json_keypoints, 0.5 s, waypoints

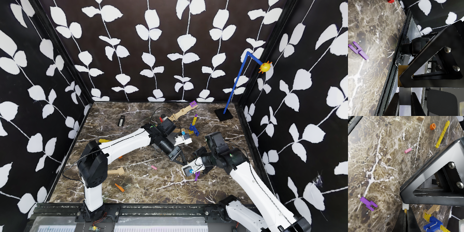R 186 -136 188, 23 59 -77, 75 40 53, 3. L 180 -101 185, -51 -72 -48, -48 -22 85, 15. Camera -118 -48 892, 64 -1 -77, 0 -100 1
{"right": {"points": [157.8, -207.0, 281.0, 177.4, -140.8, 182.2, 194.4, -131.9, 194.1]}, "left": {"points": [241.2, -15.6, 241.9, 171.4, -105.3, 199.6, 188.3, -97.7, 169.9]}}

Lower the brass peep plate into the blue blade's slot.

{"right": {"points": [156.4, -207.3, 280.7, 177.5, -140.7, 182.7, 192.6, -132.9, 193.3]}, "left": {"points": [241.8, -16.0, 242.3, 167.7, -107.7, 207.7, 193.6, -95.9, 162.3]}}
